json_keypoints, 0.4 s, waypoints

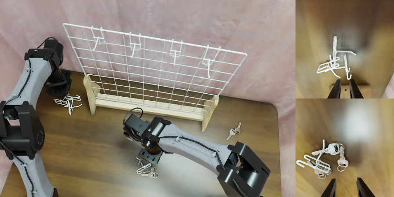R 190 -30 60, -2 -1 -100, 86 -52 -1, 35. L 422 313 74, -1 0 -100, 98 -17 -1, 16. Camera 16 2 947, 40 -1 -92, -1 -100 1
{"right": {"points": [191.8, -28.8, 179.9, 166.5, -16.1, 60.1, 213.4, -44.4, 59.7]}, "left": {"points": [423.0, 312.9, 193.6, 440.0, 310.1, 73.4, 404.4, 316.4, 73.7]}}

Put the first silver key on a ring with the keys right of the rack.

{"right": {"points": [187.0, -25.5, 129.5, 160.9, -12.8, 9.7, 209.7, -40.2, 9.2]}, "left": {"points": [422.6, 312.9, 193.0, 439.9, 310.1, 72.9, 403.2, 316.5, 73.2]}}
